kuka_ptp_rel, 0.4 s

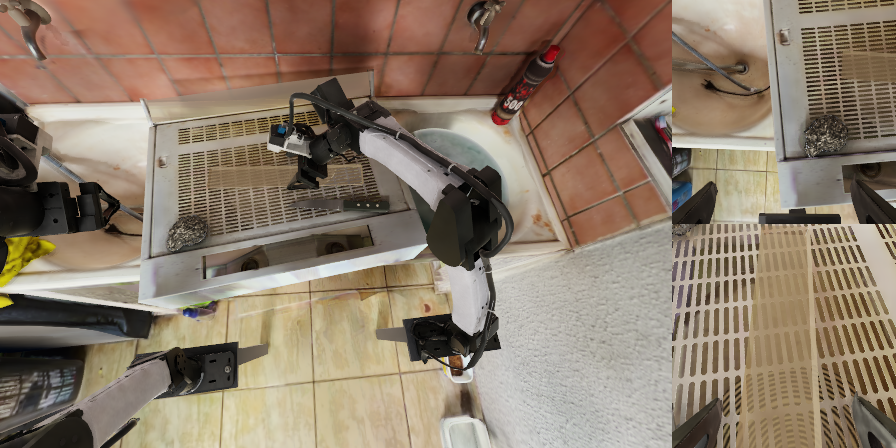R joints 30 129 115 -48 -36 -47, 418 44 156, 4 71 -70, 100 -6 0, 87. L joints 14 77 100 -86 6 12, 269 358 326, 47 1 -88, 0 -100 -1, 92. Camera 47 9 722, 36 -9 -93, -12 -99 5

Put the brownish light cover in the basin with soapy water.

R: PTP_REL {A1 0.02, A2 -0.11, A3 -0.24, A4 0.59, A5 -0.05, A6 0.04}
R: GRIP(87.0)
